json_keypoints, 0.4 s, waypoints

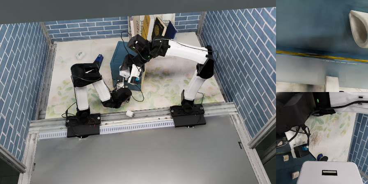R 89 41 314, 17 62 -77, 0 78 63, 49. L 187 55 38, 86 -28 -43, -25 -96 13, 37. Camera -696 67 1150, 61 -7 -79, -11 -99 0
{"right": {"points": [68.2, -33.4, 406.1, 88.7, 13.7, 292.3, 89.0, 67.7, 335.7]}, "left": {"points": [84.4, 88.7, 89.0, 180.2, 27.5, 41.2, 194.5, 81.9, 33.9]}}

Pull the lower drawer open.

{"right": {"points": [68.2, -33.3, 406.2, 88.8, 18.8, 296.4, 88.9, 62.6, 331.6]}, "left": {"points": [91.1, 80.7, 88.7, 184.1, 15.5, 41.2, 199.9, 67.4, 32.7]}}
